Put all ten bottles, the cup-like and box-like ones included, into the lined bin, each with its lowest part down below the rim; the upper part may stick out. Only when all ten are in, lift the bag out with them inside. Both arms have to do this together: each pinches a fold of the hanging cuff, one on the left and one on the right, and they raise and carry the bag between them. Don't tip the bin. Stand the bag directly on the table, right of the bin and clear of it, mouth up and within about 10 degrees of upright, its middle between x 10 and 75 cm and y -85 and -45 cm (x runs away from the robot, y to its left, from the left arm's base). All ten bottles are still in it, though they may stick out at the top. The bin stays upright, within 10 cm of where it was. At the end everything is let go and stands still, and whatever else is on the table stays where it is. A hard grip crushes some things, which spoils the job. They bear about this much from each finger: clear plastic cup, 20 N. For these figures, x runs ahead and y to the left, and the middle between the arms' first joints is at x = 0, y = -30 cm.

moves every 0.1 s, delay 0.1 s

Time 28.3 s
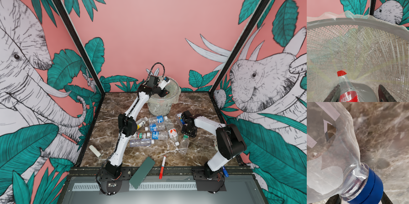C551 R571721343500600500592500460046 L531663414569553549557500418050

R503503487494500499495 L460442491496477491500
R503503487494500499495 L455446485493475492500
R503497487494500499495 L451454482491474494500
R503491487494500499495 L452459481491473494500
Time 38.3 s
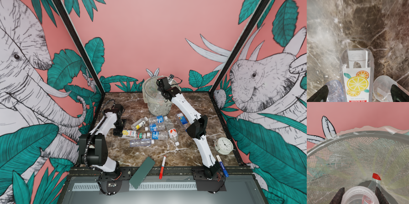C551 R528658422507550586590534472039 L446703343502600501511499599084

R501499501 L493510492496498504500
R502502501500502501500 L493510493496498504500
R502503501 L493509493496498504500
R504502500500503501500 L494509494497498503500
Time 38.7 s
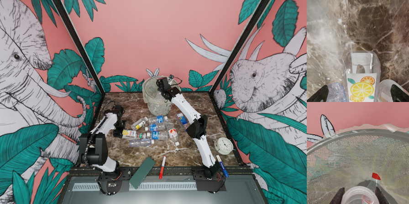C551 R528659422508551586590533472039 L445706342501600498510502599084

R505504500499504501500 L494510495497499503500
R505505500499504501500 L494509495498499503500
R506507500498504502500 L494509496498499503500
R506508500498504502500 L494510496498499503500
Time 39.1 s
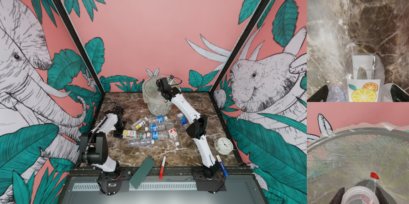C551 R529660422509552585590533470039 L445708341501600497510502599084

R506507501499504502500 L494509497498499503500
R507509501498505502500 L494510497498499503500
R509511501498505501500 L495510497498499503500
R508511501498505501500 L495509496498499503500
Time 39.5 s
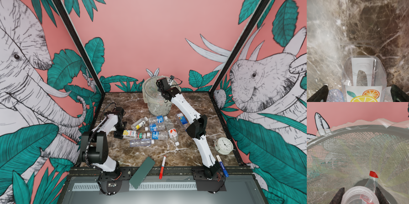C551 R529661421510553584589533468039 L445710342501600498510502599084

R509510501498505501500 L494509496498499503500
R509511500497505501500 L494510496498499503500
R509512501497505501500 L495509496498499503500
R508512501497505501500 L495510496498499503500
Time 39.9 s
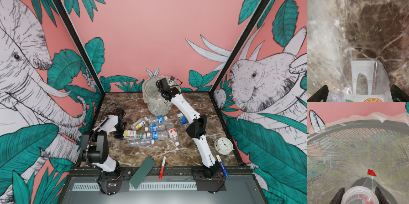C551 R530663420512555583588533466039 L445713342501600498510502599084

R509510501498505501500 L495510496498499503500
R509506501499505502500 L494509496498499503500
R510505501499505502500 L495509497498499503500
R512508501498506501500 L495510498498499503500
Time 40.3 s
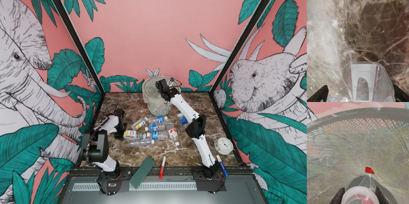C551 R530666420513557581587532464039 L445715341501600498510502599084

R512508501498505501500 L495509497498499503500
R511510501498506501500 L495510497498499503500
R511510501498506501500 L496510497
R510510501498505500500 L496509497
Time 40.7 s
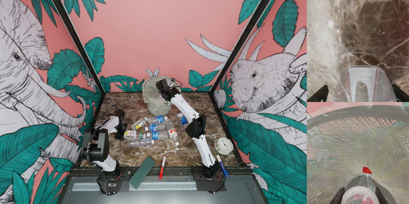C551 R532668420515558580586532461039 L445718342501600498510502599084

R509508501498504500500 L496507496
R508505501499504500500 L496504496
R508503502499504501500 L496503496
R507502502500503501500 L496502495498499502500
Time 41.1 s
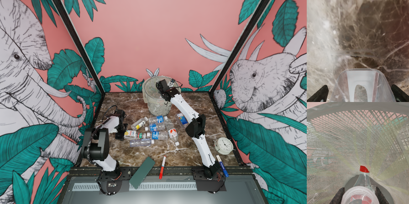C551 R532670420516560579586531459039 L445719342501600499510501600084

R507501502500503501500 L495502495498499502500
R507501501500503501500 L495502494498499503500
R506500501501503501500 L496502494498499503500
R506500501 L496502494498499502500
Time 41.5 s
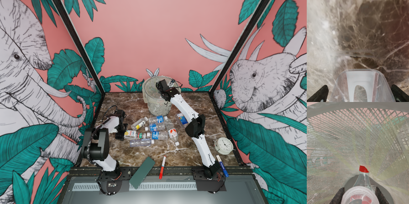C551 R532670420516560578585531458039 L445719342501600499510501600084

R506499501 L496501495498499502500
R506496502501503501500 L496501495498499502500
R506497502501503501500 L496501495498499503500
R506497502501503501500 L496501495498499502500
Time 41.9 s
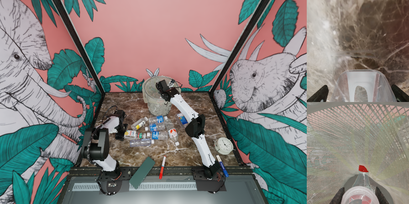C551 R532670420516560578585531458039 L445719342501600499510501600084

R506499501 L495501495498499502500
R506500501 L496501495498499503500
R506500501 L496501495498499503500
R506500501 L496501495498499502500
R506499501 L496501495498500502500
R506500501 L496501495498500502500
R506500501 L496501495498500502500
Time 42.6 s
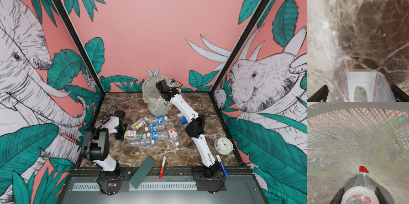C551 R533670420517560578585531458039 L445719342501600499510501600084

R505500501 L496501495498499502500
R505500501 L496501495498499503500
R505500501 L496500495498499502500
R505500501 L496500495498500502500
R505500501 L496500495498500502500
R505500501 L496500495498500502500
R504500501 L496500495498499502500
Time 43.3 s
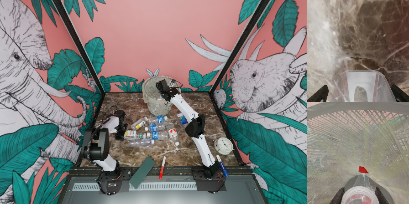C551 R533670420517560578585532457039 L445719342501600499510501600084

R503500501 L496500495498499502500
R503500501 L496500495498499502500
R503500501500501500522 L496500496498500503495
R503499501500501500522 L495500496498500503495
R503499501500501500512 L496500497498500503490
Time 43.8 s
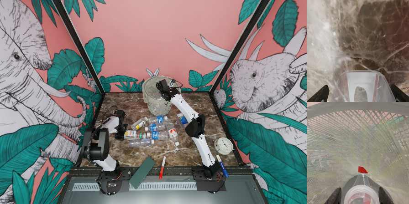C551 R533670420517560578585531457054 L445719342500600499510501600081

R503499501 L497500496498500502490
R499496502502500501500 L497500496498500502490
R497492502503499501500 L497500496498500502490
R492485506506496502500 L498493496499500502490
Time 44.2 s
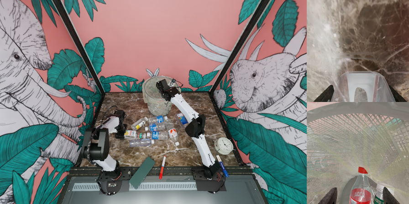C551 R533669420517559578585532457060 L445719342499600499510501600067

R488478509508494503500 L498487496499500501490
R485471510510491504500 L498474497501501501490
R483466509510489505500 L499461500503502501495
R482463506510488505500 L502450507507504501495
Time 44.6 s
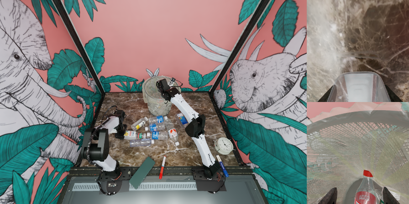C551 R531667422514556582585535461060 L444717341499600498510502600061

R483459503510488505500 L505447509509505501495
R485458500509489505500 L506452506507506501505
R489454496508488505500 L508455507508508501500
R491451493508488506500 L510455510509509501500
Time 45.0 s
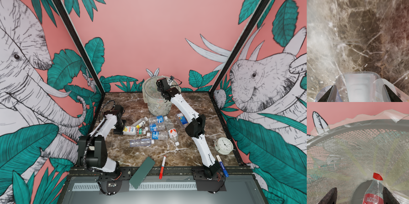C551 R528664424507552585587538470060 L445703345499600508512492599061

R492447490508488506500 L512453514511509501500
R493452491507490506500 L510461511510507501500
R495457490506490505500 L510461513511507501500
R497461488504490504500 L511460514512508501500
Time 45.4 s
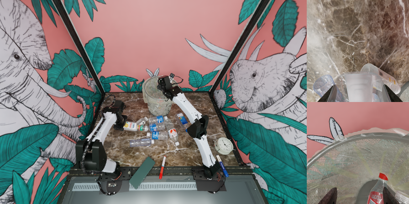C551 R526656423499550587588542477060 L449693350500599517518483597061

R499458484503489504500 L514453520514509501500
R500460485503491503500 L512459517513508501500
R502463481502491503500 L512459517513508501500
R503465479501490503500 L512459518514508501500
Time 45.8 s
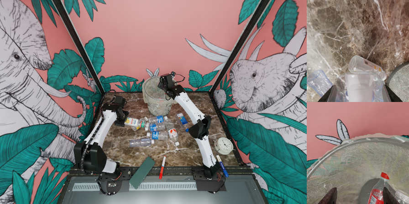C551 R526651421493550586589543482060 L452683354502596526525474593061

R504465476500489503500 L515453522516509501500
R504468480500491502500 L512460519514507501500
R504472479499491502500 L513460520514507501500
R504477477498491501500 L513460521514508501500
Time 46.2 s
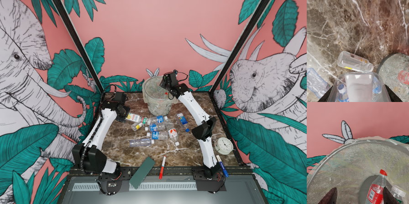C551 R528645416488551585589544486060 L456673359504593537531464588061

R506476473498490502500 L517454525517509501500
R505474476499491502500 L514463522514508501500
R506474476499491502500 L514464523514508501500
R506478476499491502500 L515461526515508501500
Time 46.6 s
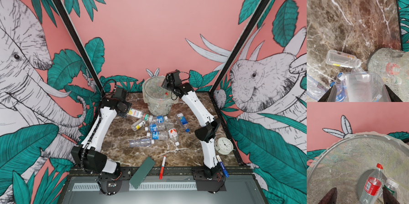C551 R530643411484555582590543488060 L460663364507588546536455581061

R507480473498490502500 L519454530518509501500
R506480476499491502500 L516459525517508500500
R505479477499491503500 L516459526517508500500
R505483476498491502500 L517457528518508500500
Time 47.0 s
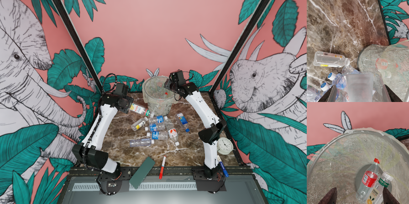C551 R533640406479558579590543491060 L464654370510583555542447573061

R506488473496490501500 L521449533521509500500
R505488476497491501500 L518456527519508500500
R505487475498491502500 L518454527519508500500
R506488473497491502500 L519453529520508500500
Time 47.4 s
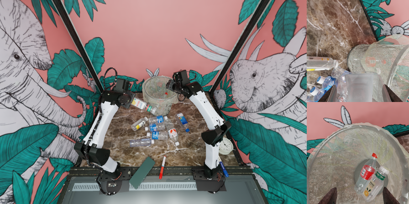C551 R536640402477562575590543493060 L468646376513577562546440565061

R507489471496490502500 L523446533522509500500
R505487476498491502500 L519454527520507500500
R504490475498491502500 L519453528521507500500
R504494473497490502500 L520451529522508501500
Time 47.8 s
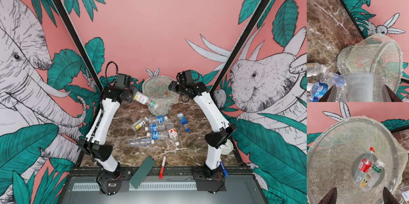C551 R539639396473565571590542495060 L473638383517569570551433554061

R506496470496490502500 L523444534524509501500
R504492477498491502500 L518452527521507500500
R503494476498491503500 L519453527522507500500
R502498475497490503500 L521452529523508501500
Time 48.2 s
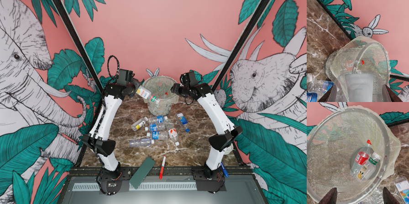C551 R542641391471569567591542496060 L477631390521561576555428543061

R503502473495490503500 L524447533525509501500
R503502472495489503500 L527446536528510502500
R503504471495488503500 L528446536529511502500
R502505472495489503500 L527448531527510502500
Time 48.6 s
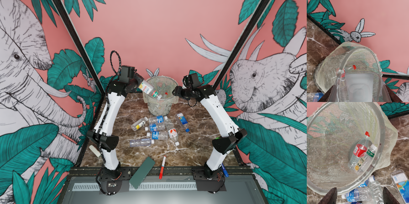C551 R545644385468573561591542498060 L482625399524552582560425529061

R502508471495488504500 L530448532529512503500
R501510470494487504500 L532449532530513505500
R499507475496489504500 L527454525527511503500
R498508476496488504500 L529458524527512506500
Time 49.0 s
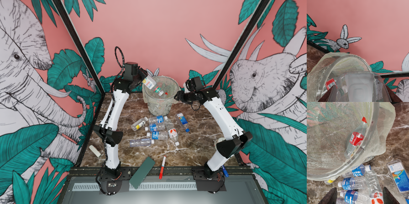C551 R548650379464577552591542500060 L488620410529540587566426512061

R498512473495487504500 L531461522528514508500
R500518471493487505500 L536465521529517511500
R500519471493487505500 L539471518529518513500
R498520471493486505500 L539475512527519515500
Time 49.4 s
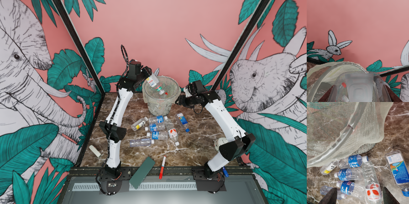C551 R550657373461581543590543502060 L495621417536532588574433495061

R497520472493486506500 L539477507527520515500
R496521473493486506500 L538480503525521516500
R496522473493486506500 L537483500525521516500
R495522474493486506500 L538489498523521517500
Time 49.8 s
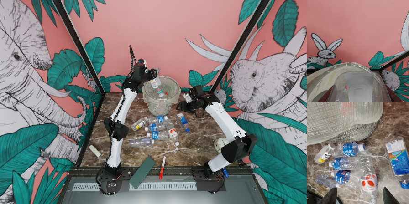C551 R552667366457585531590544505060 L505625421546529584581448474061

R494522475493486507500 L538492496522521517500
R493522476493486507500 L538497494521521518500
R492523477493485507500 L537498493521521518500
R490524479493485506500 L535499491521521517500
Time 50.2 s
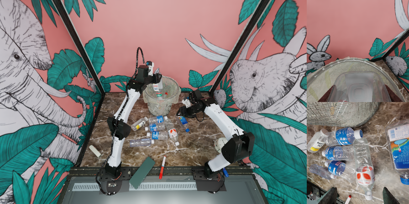C551 R553677361454587518589545508060 L513632420556532577582467454061

R489526482492485506500 L534500489520521517500
R487529484490486506500 L533504487518521518500
R485531485489486505500 L533509486517521518500
R487521487492489506500 L526503489514516513500
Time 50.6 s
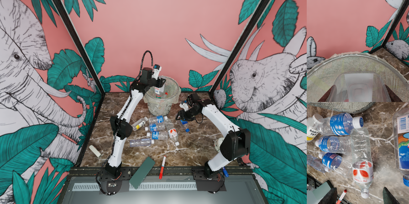C551 R552685357453588507588546514060 L521639417563537569577487437061

R486518488492489505500 L522497488513515511500
R484516489493489505500 L519494488513514509500
R484516489492490505500 L518492490513512508500
R483512490493490505500 L518491490512511506500
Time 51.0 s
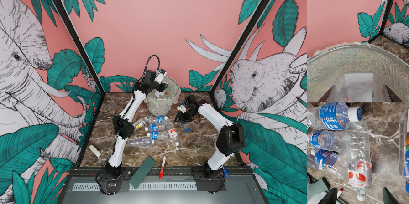C551 R551693357454589498587546517060 L526645414565544562569501428061

R483507492494491505500 L517491492510510504500
R483504492495491505500 L515491494509509503500
R484503491494492505500 L513491496508508502500
R487503489494493505500 L513487496509507501500
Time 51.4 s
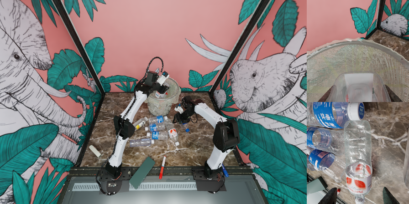C551 R549697358455589493587545521060 L528649412565547559564507423061

R488503489494493505500 L513483495510507500500
R488504488494493505500 L514481495510507499500
R488503488494493504500 L514482495509506499500
R489501488494494505500 L512482496508505498500
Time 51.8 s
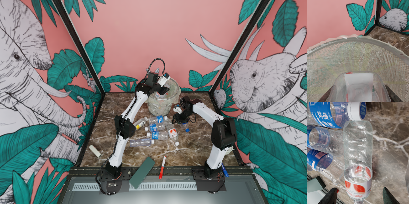C551 R548700358456589490586545523060 L529650411566549557561511421061

R490498488495495505500 L511481497508505498500
R491496488495496505500 L510480498508504497500
R491496488495497505500 L509480499508504497500
R491496488495497505500 L509479499508504496500
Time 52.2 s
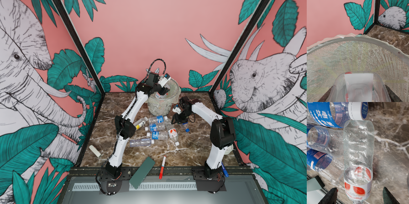C551 R547700358456589489586545525060 L530651411566550556559512420061

R492496488495497505500 L509479499508504496500
R492496488495497505500 L509479499508504496500
R492496488495497505500 L509479499507503496500
R492496488495497505500 L509479499507503496500
R492496488495497505500 L509479499507503496500
R492497490496497505500 L510479499508503496500
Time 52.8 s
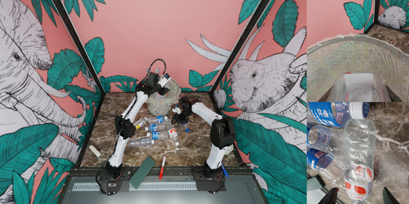C551 R547700357455589488585546525060 L530651410565550556559512420061

R494498493497498504500 L510478500508503496500
R496499496498499502500 L510478500508503496500
R498500497 L509478500508503496500
R498500498 L509478500508503496500
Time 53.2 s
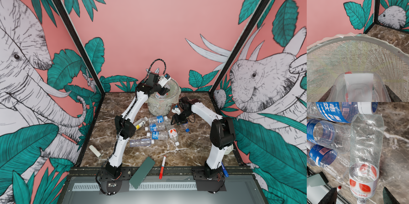C551 R545699356453587485584549525060 L530651410565551556559512420061

R499500498 L509478500508503496500
R499500498 L509478500508503496500
R499500499 L510478500508503496500
R498500499 L509478500508503496500
R498500499 L508480501507503496500
R499500499 L506484502506502496500
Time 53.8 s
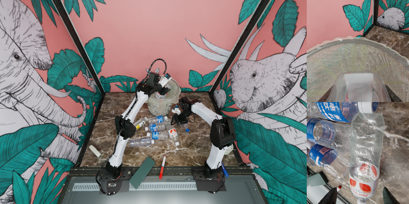C551 R545699355453587485584549525060 L531650410566549556558513420061

L505485502505502496500
R499500499 L504487502505502497500
L504487502505502497500
L504488502505501497500
